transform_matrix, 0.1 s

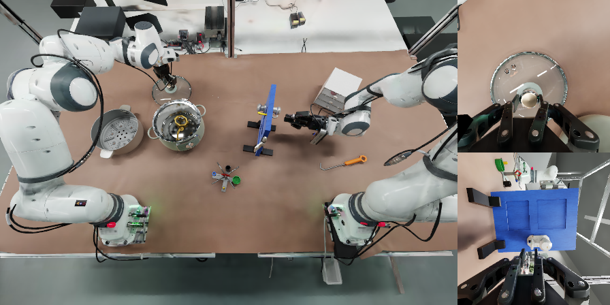R 422 -264 144, 20 98 0, 1 0 100, 22. L 693 373 67, 0 0 -100, -49 -87 0, 48. Camera -51 22 935, 35 1 -94, 0 -100 -1
right matrix: -0.980 0.006 0.201 0.422 0.201 -0.002 0.980 -0.264 0.006 1.000 0.000 0.144; gripper: 0.022
left matrix: 0.870 -0.493 -0.003 0.693 -0.493 -0.870 -0.001 0.373 -0.002 0.002 -1.000 0.067; gripper: 0.048

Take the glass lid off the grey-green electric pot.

left matrix: 0.868 -0.497 0.001 0.696 -0.497 -0.868 0.005 0.374 -0.001 -0.005 -1.000 0.062; gripper: 0.008
